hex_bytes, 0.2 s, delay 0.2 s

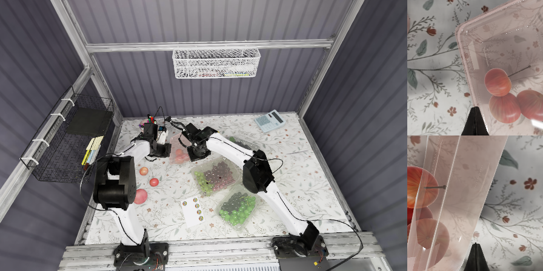R -45 822 540, -17 96 23, 92 7 38, 0. L -192 796 554, 27 85 45, 96 -21 -17, 0. Camera 870, -1 77 64, 100 1 0

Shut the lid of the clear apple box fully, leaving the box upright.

8028547F57EC8067EBFFF8008008007FB8087FEFFF
